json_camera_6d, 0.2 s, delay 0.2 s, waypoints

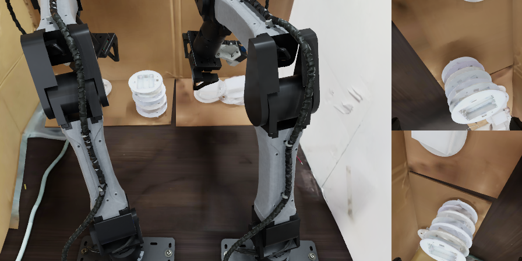R -7 -150 834, -31 42 85, 21 90 -37, 93. L -219 -143 834, 29 46 84, 28 -88 39, 92. Camera 709, 0 -64 -76
{"right": {"position": [-0.007, -0.150, 0.834], "rotation": [0.926, -0.061, 0.373, 0.209, 0.904, -0.372], "gripper": 0.093}, "left": {"position": [-0.219, -0.143, 0.834], "rotation": [-0.917, -0.121, 0.381, 0.278, -0.878, 0.390], "gripper": 0.092}}

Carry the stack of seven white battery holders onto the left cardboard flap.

{"right": {"position": [0.003, -0.158, 0.824], "rotation": [0.929, -0.140, 0.344, 0.255, 0.913, -0.318], "gripper": 0.093}, "left": {"position": [-0.225, -0.147, 0.820], "rotation": [-0.913, -0.194, 0.359, 0.328, -0.872, 0.363], "gripper": 0.093}}
